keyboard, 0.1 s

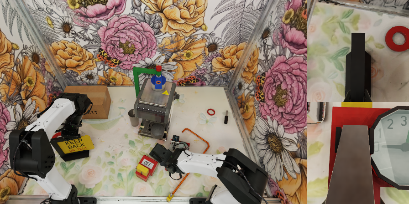R 88 848 334, 10 87 49, 97 3 -24, 44. L -412 727 386, -49 85 -20, -23 9 97, 14. Camera 883, 0 77 64, 100 1 0

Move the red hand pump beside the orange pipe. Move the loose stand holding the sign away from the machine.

R> d1 f1 x44 L> x14
